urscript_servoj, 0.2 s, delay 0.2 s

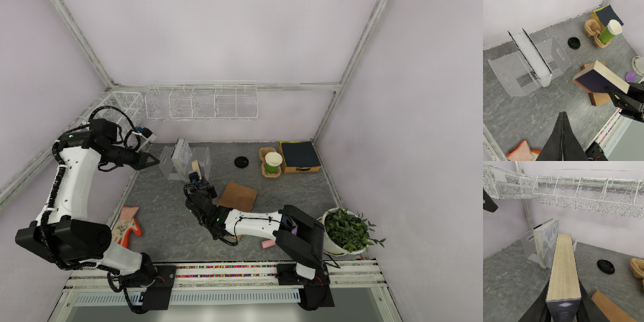R joints 67 105 67 25 48 5, 309 108 224, 94 31 -16, 32 -94 8, 27. L joints 12 94 106 -81 35 37, 356 275 293, 40 -50 -77, -57 -79 22, 0. Camera -50 -64 793, 63 0 -78, -1 -100 -1
servoj([1.1737, 1.8369, 1.1687, 0.4289, 0.8456, 0.0945]) # right
rq_move(179) # right
servoj([0.2063, 1.6438, 1.8483, -1.4100, 0.6161, 0.6382]) # left
rq_move(255) # left

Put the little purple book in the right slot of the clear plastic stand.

servoj([1.2538, 2.2393, 1.7072, 0.1343, 1.2652, 0.3239]) # right
rq_move(255) # right
